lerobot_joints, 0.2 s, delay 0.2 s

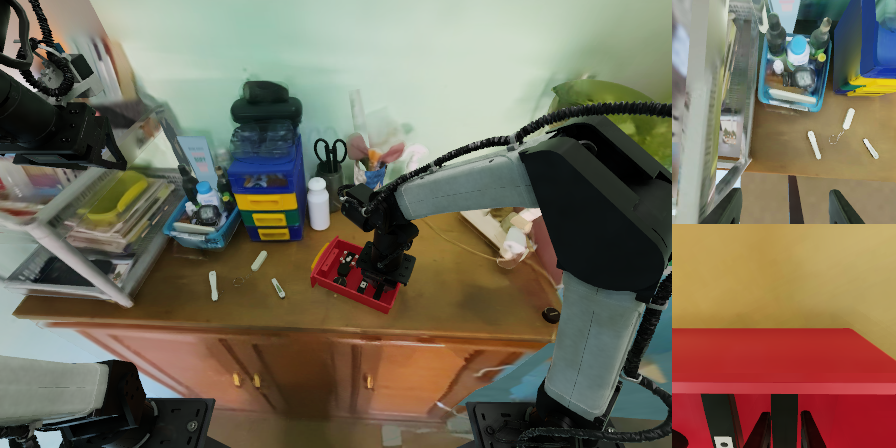R joints 41 112 70 -49 0 66, 254 -88 17, -1 0 -100, -42 -91 1, 19. L joints 11 76 97 -84 5 10, 272 349 316, 46 0 -89, 0 -100 0, 54. Camera -79 -4 555, 69 2 -72, 1 -100 -1
{"right_j1.pos": 41.0, "right_j2.pos": 111.5, "right_j3.pos": 69.8, "right_j4.pos": -48.9, "right_j5.pos": -0.1, "right_j6.pos": 66.2, "right_grip.pos": 20, "left_j1.pos": 11.3, "left_j2.pos": 76.1, "left_j3.pos": 97.2, "left_j4.pos": -83.9, "left_j5.pos": 5.4, "left_j6.pos": 10.2, "left_grip.pos": 58}

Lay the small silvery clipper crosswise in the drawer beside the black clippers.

{"right_j1.pos": 38.0, "right_j2.pos": 100.8, "right_j3.pos": 76.8, "right_j4.pos": -68.0, "right_j5.pos": -0.1, "right_j6.pos": 48.3, "right_grip.pos": 20, "left_j1.pos": -9.8, "left_j2.pos": 76.6, "left_j3.pos": 83.6, "left_j4.pos": -78.7, "left_j5.pos": -8.2, "left_j6.pos": -19.2, "left_grip.pos": 36}
